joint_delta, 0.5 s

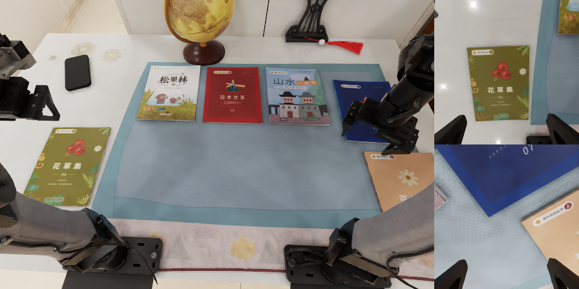R joints -21 93 66 -61 1 12, 264 -329 67, 1 0 -100, -54 -84 0, 92. L joints 41 84 79 -75 11 40, 233 397 176, 24 -1 -97, 0 -100 1, 92. Camera -45 -5 545, 51 5 -86, 5 -100 -2

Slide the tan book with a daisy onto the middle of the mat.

R179502511539500566501 L500500500500500500501
